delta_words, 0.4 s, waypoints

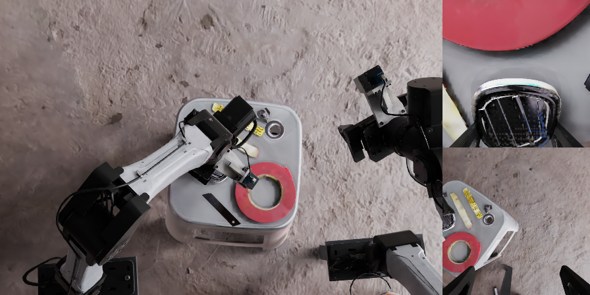R 260 833 217, -27 84 48, 87 0 49, 94. L -25 1049 181, -1 100 0, -59 -1 -81, 73. Camera 1065, 0 98 19, 100 0 0

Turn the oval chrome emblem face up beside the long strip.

R right 0 tipaway 0 open 1 L down 1 tipaway 0 close 36
